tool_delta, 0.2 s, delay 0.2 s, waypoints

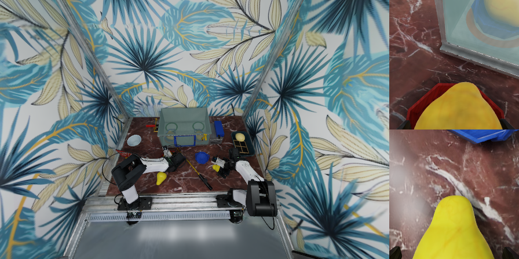R 213 888 317, -36 92 17, 43 0 90, 92. L -179 880 408, -35 62 71, 90 0 44, 80. Camera 923, 2 80 60, 100 -3 0

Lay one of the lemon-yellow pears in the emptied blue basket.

R499499501500500500501 L499500500498500500442
